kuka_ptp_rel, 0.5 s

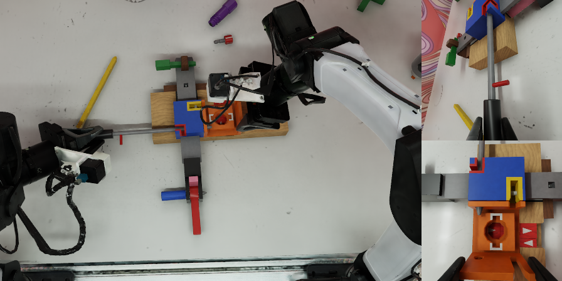R joints 22 105 73 -48 -30 -70, 307 -93 78, -5 50 -86, 100 8 -1, 64. L joints -4 79 13 25 42 85, 267 170 53, 52 -71 -47, -70 -4 -71, 17. Camera 0 0 854, 31 -5 -95, -3 -100 4

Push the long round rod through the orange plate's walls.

R: PTP_REL {A1 0.00, A2 -0.06, A3 -0.04, A4 -0.02, A5 0.00, A6 0.00}
R: GRIP(22.2)
L: PTP_REL {A1 -2.83, A2 0.45, A3 -0.08, A4 2.13, A5 -2.21, A6 -2.36}
L: GRIP(0.0)
